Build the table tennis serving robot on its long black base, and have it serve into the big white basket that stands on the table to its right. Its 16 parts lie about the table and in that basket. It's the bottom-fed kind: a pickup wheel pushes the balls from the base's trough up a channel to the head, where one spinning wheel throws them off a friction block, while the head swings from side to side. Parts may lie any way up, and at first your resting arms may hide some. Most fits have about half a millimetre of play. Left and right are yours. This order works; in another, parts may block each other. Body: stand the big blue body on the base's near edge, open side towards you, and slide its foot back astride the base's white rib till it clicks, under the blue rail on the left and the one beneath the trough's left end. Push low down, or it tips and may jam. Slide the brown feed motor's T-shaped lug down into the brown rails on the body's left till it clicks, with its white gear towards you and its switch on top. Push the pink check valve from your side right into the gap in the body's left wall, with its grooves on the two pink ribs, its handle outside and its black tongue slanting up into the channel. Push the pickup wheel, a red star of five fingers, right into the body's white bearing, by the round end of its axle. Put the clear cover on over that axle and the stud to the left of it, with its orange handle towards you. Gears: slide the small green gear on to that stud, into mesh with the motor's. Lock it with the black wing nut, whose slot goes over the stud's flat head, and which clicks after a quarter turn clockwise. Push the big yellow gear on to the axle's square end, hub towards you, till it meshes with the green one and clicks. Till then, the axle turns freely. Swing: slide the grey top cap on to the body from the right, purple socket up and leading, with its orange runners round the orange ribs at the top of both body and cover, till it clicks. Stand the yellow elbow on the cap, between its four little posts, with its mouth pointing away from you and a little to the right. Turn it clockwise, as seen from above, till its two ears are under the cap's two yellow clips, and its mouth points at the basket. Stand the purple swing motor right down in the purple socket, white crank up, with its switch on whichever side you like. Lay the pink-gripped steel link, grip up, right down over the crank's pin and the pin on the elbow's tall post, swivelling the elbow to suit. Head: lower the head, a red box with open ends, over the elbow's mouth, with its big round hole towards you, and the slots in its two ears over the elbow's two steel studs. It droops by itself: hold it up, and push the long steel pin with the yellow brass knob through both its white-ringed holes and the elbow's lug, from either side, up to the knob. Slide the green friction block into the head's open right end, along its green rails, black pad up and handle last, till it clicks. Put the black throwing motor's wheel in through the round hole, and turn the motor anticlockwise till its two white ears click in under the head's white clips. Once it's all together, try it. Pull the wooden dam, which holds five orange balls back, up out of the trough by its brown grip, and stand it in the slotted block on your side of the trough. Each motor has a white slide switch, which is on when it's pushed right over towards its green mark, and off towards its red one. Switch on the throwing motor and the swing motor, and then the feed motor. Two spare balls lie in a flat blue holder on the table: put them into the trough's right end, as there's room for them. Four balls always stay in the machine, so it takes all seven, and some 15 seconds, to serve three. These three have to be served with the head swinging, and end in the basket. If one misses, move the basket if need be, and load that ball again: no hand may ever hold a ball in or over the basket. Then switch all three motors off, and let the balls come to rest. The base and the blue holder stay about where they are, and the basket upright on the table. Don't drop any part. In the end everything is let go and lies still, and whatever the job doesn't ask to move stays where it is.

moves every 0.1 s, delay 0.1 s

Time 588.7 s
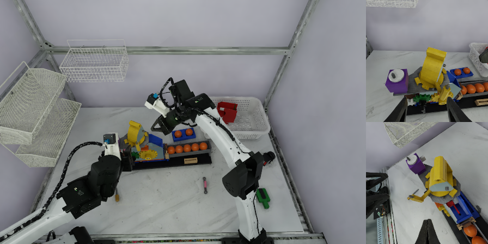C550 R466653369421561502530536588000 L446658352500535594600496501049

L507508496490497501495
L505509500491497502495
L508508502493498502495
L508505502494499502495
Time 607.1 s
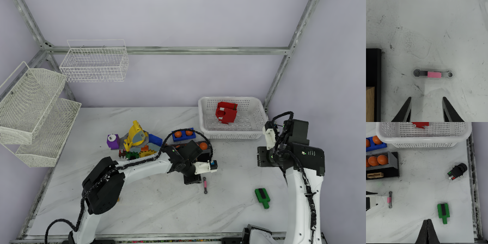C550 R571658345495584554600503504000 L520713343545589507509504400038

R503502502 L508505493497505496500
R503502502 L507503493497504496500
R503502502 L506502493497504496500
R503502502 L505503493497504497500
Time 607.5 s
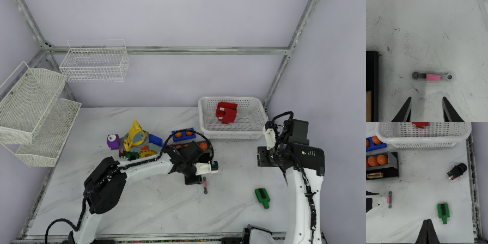C550 R571659345496584554600503504000 L521713343546589507508504400038

R502502501 L504504492496504497500
L504504492496504498500
L504504492496504498500
L504504492496504498500
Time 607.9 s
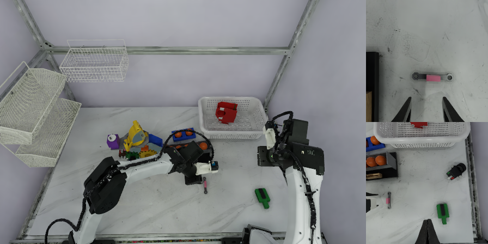C550 R571659345496584554600502503000 L521713343546588507508504400038

L504504492496504498500
L504504492496504498500
L503503494497504498500
L502502496498503498500
L501501498
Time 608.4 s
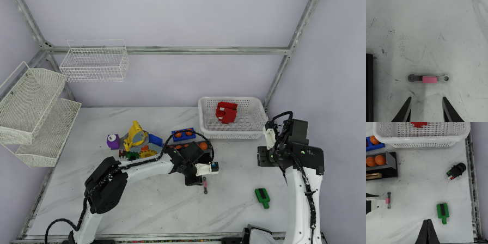C550 R571659345496584554600502503000 L522714341547588504505502400038

hold
hold
hold
hold
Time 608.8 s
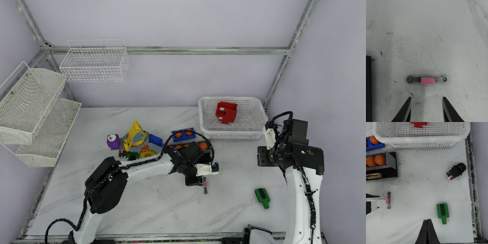C550 R571659345496584554600502503000 L523714341548588503504501400038

hold
L499502500
L498502499
L498502499
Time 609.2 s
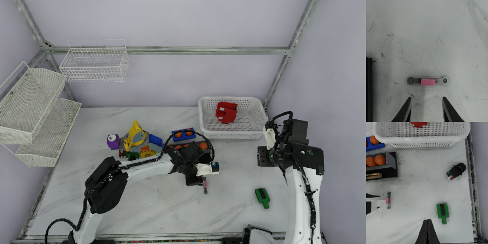C550 R571659345496584554600502503000 L523713341549587503504501400038

L498502499
L502509499
L505515500
L507519500499499502500
L506515499
L507510499
L508503502
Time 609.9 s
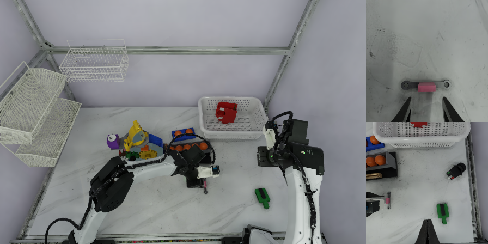C550 R571659345496584554600502503000 L524720340547588501503499400038

L509502504
L509503504
L508504503
L508505503
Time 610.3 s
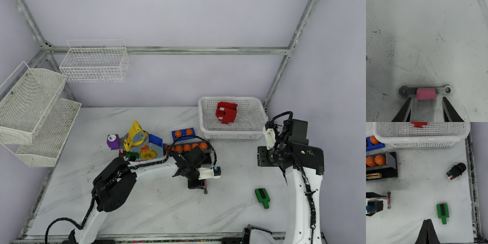C550 R571659345496584554600502503000 L525722340547588501502500400038

L507502503
L506500504
L504497504
L504496504
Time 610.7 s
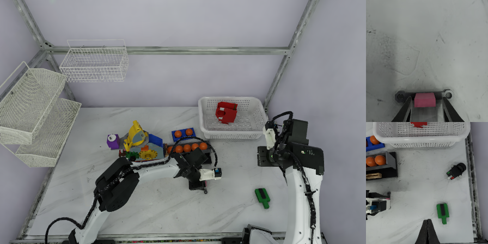C550 R571659345496584554600502503000 L527724340547588501502500400038

L503497504
L503497504
L503497504
L503497504
L503497504
L503497503
L502498503
L502498503
L501499503
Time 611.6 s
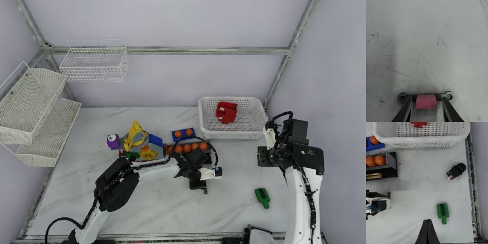C550 R571659345496584554600502503000 L527723340548588501503500400038

L501499503
L501499502
L500499502
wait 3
L500500502501499501463
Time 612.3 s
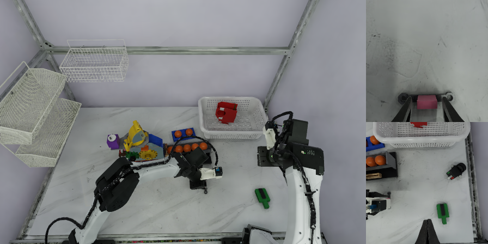C550 R571659345496584554600502503000 L527723340548588502503500400038

L500500501501499501463
L500500501501500501478
L500500500500500500478
L500500500500500500478
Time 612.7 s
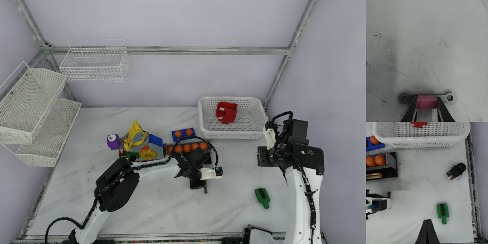C550 R571659345496584554600502503000 L528723341548588503504501400023

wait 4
L497485500
L494470499499499501490
L487449502500497501490
L481431506500495500490
L469420508501492499490
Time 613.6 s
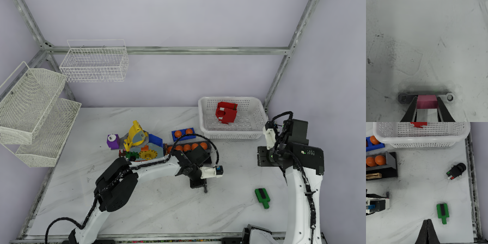C550 R571659345496584554600502503000 L527719340546589501504499400023

L473435508501493499490
L464440510501491500490
L457447508500489501490
L448445506499487502490
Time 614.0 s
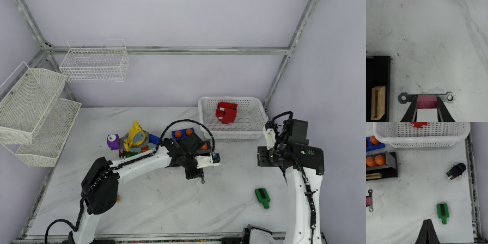C550 R571659345496584554600502503000 L521700343547588506511501401023

L442437507501485500490
L439436507501484499490
L437441510501482499490
L437448513500480499490
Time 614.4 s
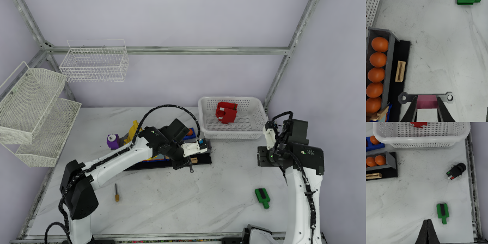C550 R571659345496584554600502503000 L504680348547587516528502404023

L437452515501478499490
L438450516502477498490
L437446512503477497490
L435444510504477496490
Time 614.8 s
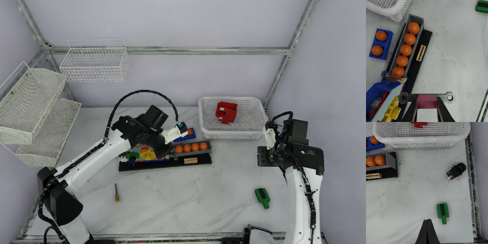C550 R571659345496584554600502503000 L487667356544586527549502413023

L433445504505476496490
L433448499505476496490
L432452494504476496490
L432454492504475496490
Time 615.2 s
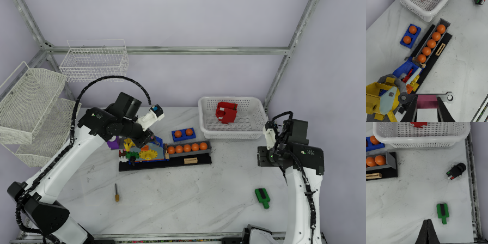C550 R571659345496584554600502503000 L470654359540583539566504425023

L436464493501475498490
L442474494499477499490
L455485495497481500490
L458499499493481502490
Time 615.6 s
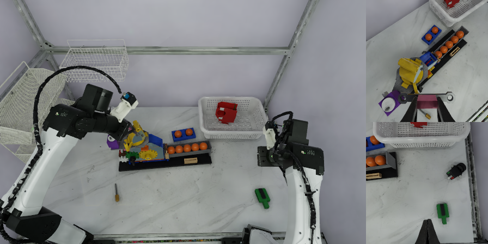C550 R571659345496584554600502503000 L452643360532581550582502443023

L461505502491482502490
L467507504492485502490
L476517504492488502490
L484520500494492502490
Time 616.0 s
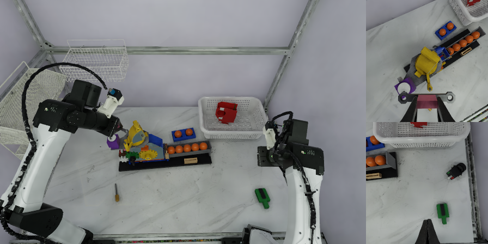C550 R571659345496584554600502503000 L441644362522585548591500459023

L488521498496494502490
L489518499498495501490
L489509501501496501490
L490501501504496500490
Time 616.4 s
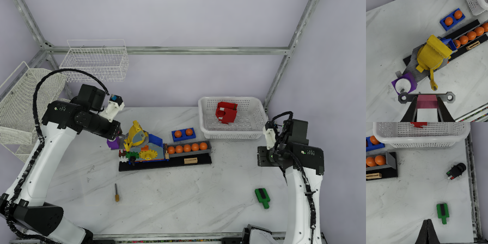C550 R571659345496584554600502503000 L440653362519589542592498462023

L491498501504496500490
L491500499504497500490
L491501500503497500490
L491502499503497500490
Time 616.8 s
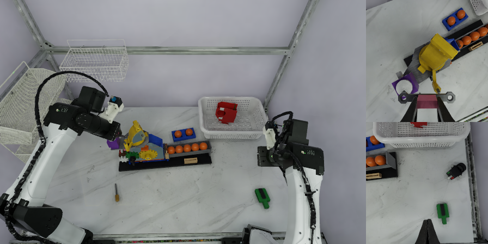C550 R571659345496584554600502503000 L438655363518589542593498463023

L492498499503497500490
L493496498504497500490
L493493498504498500490
L493494498504498500490
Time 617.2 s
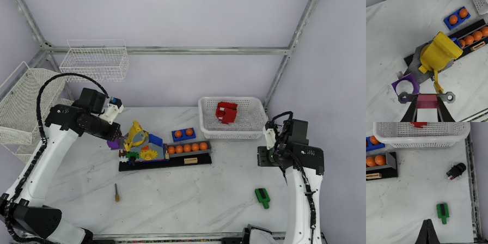C550 R571659345496584554600502503000 L438656363518589542593498464023

L493494498503498500490
L494494498503498500490
L494494497503498500490
L494494497503498500490
L494494497503498500490
L494494497503498500490
L494494497503498500490
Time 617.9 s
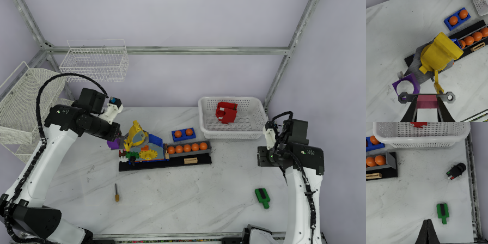C550 R571659345496584554600502503000 L438656363518589543594498465023

L494495497
L496497499
hold
L499502501
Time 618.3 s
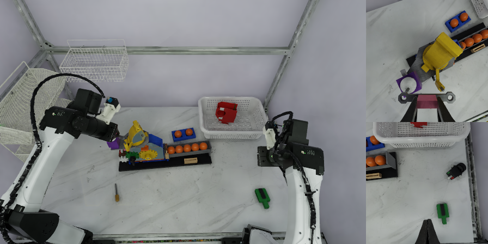C550 R571659345496584554600502503000 L436654362517587545594499466023

L500502501
L500502501
L500502501
L500502501
L500502501
L500502501
L500502501
L500502501
L500505501
L500509500
L500507500
L500504500500500501490
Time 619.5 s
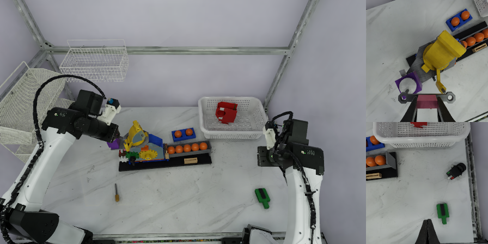C550 R571659345496584554600502503000 L436658362517589543594499466023

L500501500
L500502500
L500504499
L501504499
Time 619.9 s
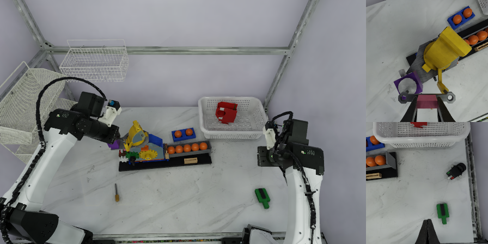C550 R571659345496584554600502503000 L436659363516589543594500467023

L501503499
hold
L501498500
L501497500
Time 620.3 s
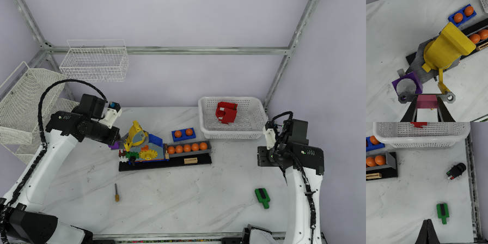C550 R571659345496584554600502503000 L436661363516589543594500467023

L501497499
L501497499
L501497498
L501497499
L501498499
L500498499
L501498499
L501498499
L500498499
L501498499
L501498499
L501498499
L501498499
L501498499
L500498499
hold
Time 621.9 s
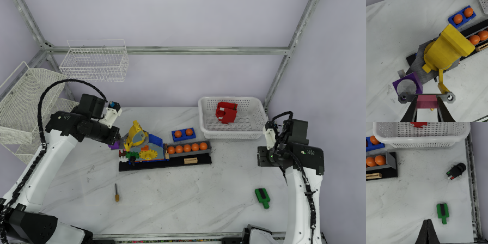C550 R571659345496584554600502503000 L436660363516588544594500467023

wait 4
L501501499
L501502499
L500503499
L500504500499500501490
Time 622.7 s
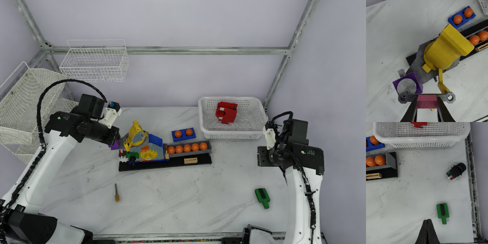C550 R571659345496584554600502503000 L436660362516588544594500467023

L500504501
L500504501
L500505501
L500507501
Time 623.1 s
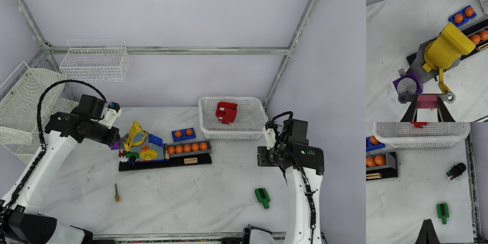C550 R571659345496584554600502503000 L436661362515588544594500467023

L500506501
L500503501
hold
hold
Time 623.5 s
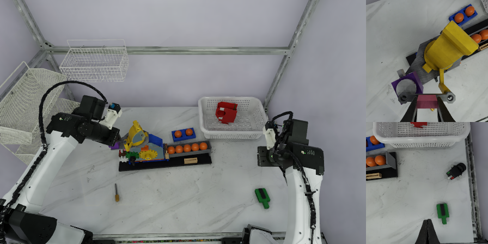C550 R571659345496584554600502503000 L436662363515588544594500467023

L500504500
L500507500
L500510500500500500490
L500509500
L500506500
L500503500
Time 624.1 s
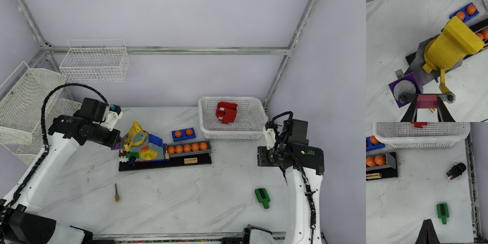C550 R571659345496584554600502503000 L436664363515588545594500467023

L500503500
L500503500
L500503500
L500503500
L500503500
L500503499
L500503499
L500503499
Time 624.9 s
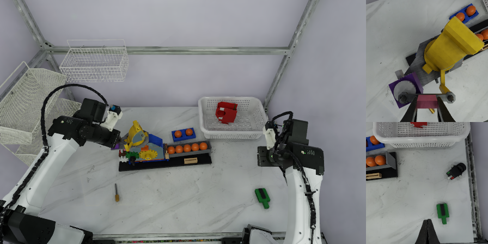C550 R571659345496584554600502503000 L436664363516588545594500467023

L500503500
L500503499
L500503500
L500501500500500500490
L500500500
L500500500500500500516
L500500500500500500516
L500500500500500500514
hold
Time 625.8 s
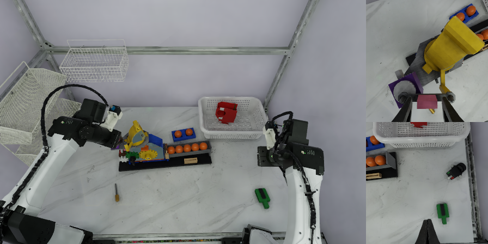C550 R571659345496584554600502503000 L436664363516588545594500467038

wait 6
L498494497
L497490493500501500500
L496484490
L496478486
L496472485
L495470483500500500500
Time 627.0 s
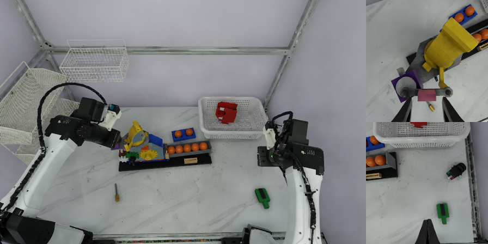C550 R571659345496584554600502503000 L435660361516587546594501467038

L495479486
L496490488
L497500490496500500500
L498501493497500500500
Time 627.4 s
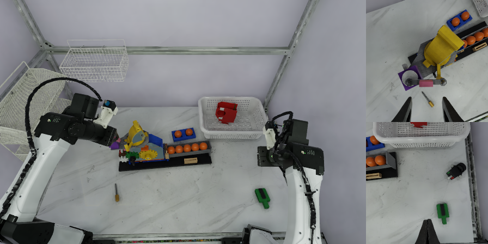C550 R571659345496584554600502503000 L435654359516587547594501467038

L498499495
L498499496
L498499496
L498498496
L498498496
L499498496
L499498496
L499498497
L499498497
L499498497
L499498497
R499493513502497501513 L495485491
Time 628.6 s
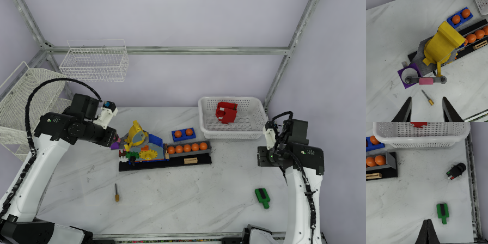C550 R571659345496584554600502503000 L435655358516587546594501467038

R499485526504494503513 L490471487499499500500
R498479536506491505507 L488462484
R496482544508489506514 L478482482497495501500
R495487546509488506514 L469508479494491501500
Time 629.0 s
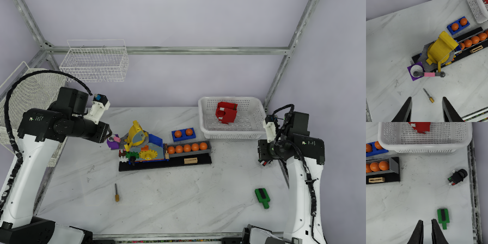C550 R572656354491583556600506508018 L430641355515584552595502470038

R494491548510487505508 L463523477493489501500
R495492550511487505514 L465525477496488501500
R496492552512487505514 L468524480499489500500
R497491553512488505507 L470526485501489500500
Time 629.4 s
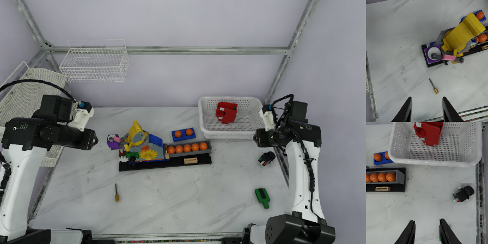C550 R571657365482580558598511517036 L419648348507588548599501483038

R497490539510490504500 L480518495502493500500
R497491538511490504513 L483518497502493500500
R496492539512489504513 L481521496503492500500
R497494547513488505508 L475530490502489500500
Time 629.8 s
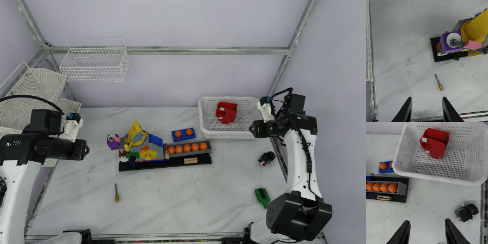C550 R570657377474575561596514525048 L411655343502588548600501494038

R497495537510490503500 L483520494502493500500
R498497538511490504514 L493508502503497501500
R498496540512488504513 L499501509503501501500
R498497547514487504507 L500503508
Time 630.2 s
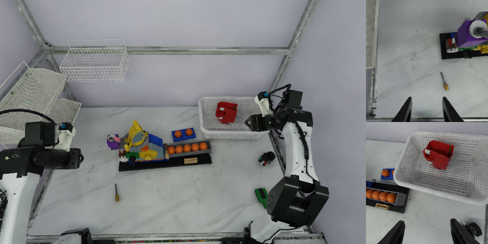C550 R570659389465569563593516534065 L406660340497587549600501503038

R499503550514486505514 L500504506
R498506549514486505514 L501505505
R498504548515485505507 L501505504
R499504547517485505513 L501505504
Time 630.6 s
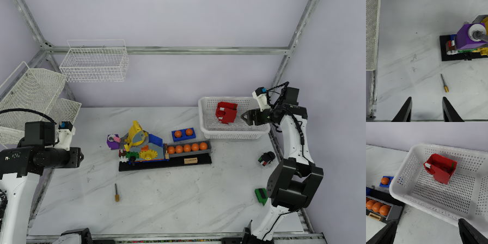C550 R571664401456563564588517543079 L406660340497587550600501503038

R498506545518484505513 L501505504
R499508543517485505508 L501505504
R499511542518484505500 L501505504
R499514540519484505500 L501504503
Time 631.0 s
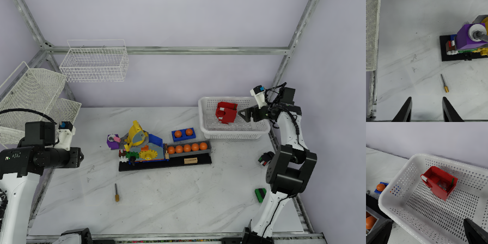C550 R572670415446553565582516555092 L405660340497587550600501503038

R499515536518484505500 L500503503
R499518533519484504500 L500502502
R499517530519484504500 L500502502
R498516525518485504500 L500502501
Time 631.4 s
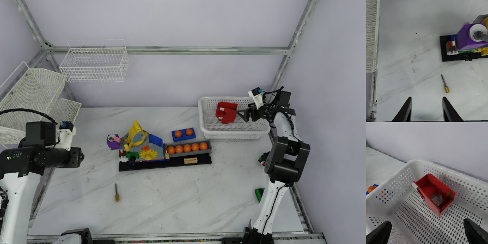C550 R572679425436542564574513566092 L405661341497587550600502502038

R498508517515488503500 L500502501
R498506512513489503500 L500502501
R498504509513490503500 L500502501
R498505509512490503500 L500502501
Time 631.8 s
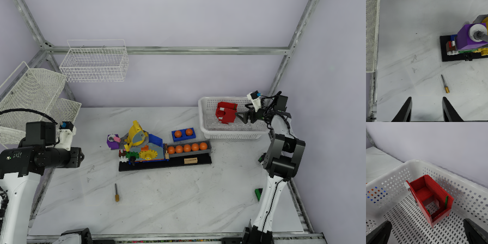C550 R573686431429533562567506574092 L405661341497587550600502502038

R499509506509491503500
R499509505508492502500
R498506504507493502500
R498505503507494502500
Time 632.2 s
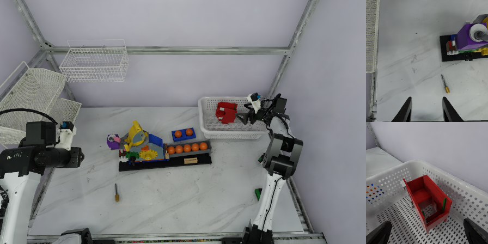C550 R573689432425529560563503577092 L405661341497587550600502502038

R498505504506494502500
R499507503506494502500
R499507503505495502500
R499505501504496502500
